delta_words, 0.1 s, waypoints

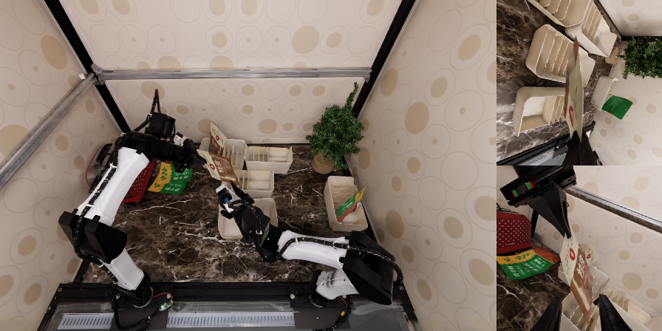R -69 613 403, -47 -3 88, 82 -39 42, 37. L -160 588 497, 65 70 29, 63 -71 30, 0. Camera 889, 0 78 63, 100 0 0

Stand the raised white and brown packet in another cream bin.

R left 2 tipaway 0 open 1 L left 1 up 2 near 1 tipaway 1
